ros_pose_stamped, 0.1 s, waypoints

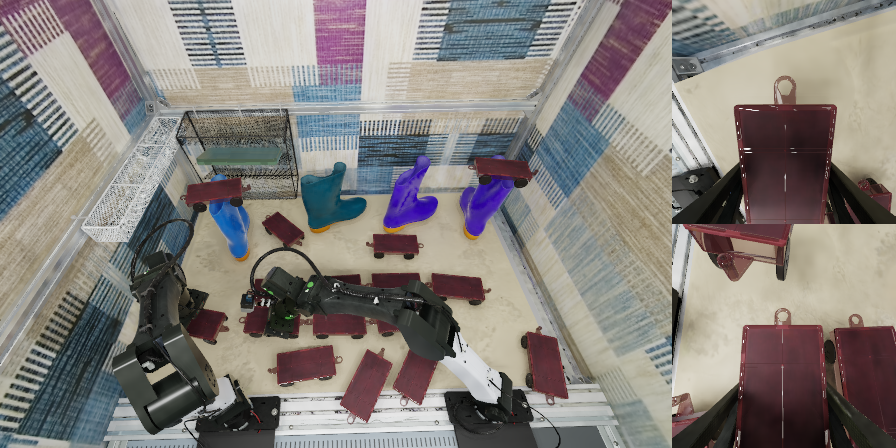R 212 246 66, 3 60 -80, 100 -4 0, 75. L 204 451 96, 3 16 -99, 97 -25 -1, 75. Camera -114 57 879, 63 0 -78, -2 -100 -2
right_pose: {position: {x: 0.2123, y: 0.2456, z: 0.0657}, orientation: {x: -0.685, y: -0.657, z: -0.229, w: 0.217}}
right_gripper: {position: 0.0746}
left_pose: {position: {x: 0.2043, y: 0.4507, z: 0.0963}, orientation: {x: -0.787, y: -0.612, z: -0.063, w: 0.054}}
left_gripper: {position: 0.0746}

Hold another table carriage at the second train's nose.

right_pose: {position: {x: 0.2130, y: 0.2473, z: 0.0629}, orientation: {x: -0.684, y: -0.658, z: -0.227, w: 0.217}}
right_gripper: {position: 0.0638}
left_pose: {position: {x: 0.2193, y: 0.4567, z: 0.0827}, orientation: {x: -0.704, y: -0.701, z: -0.082, w: 0.078}}
left_gripper: {position: 0.0638}
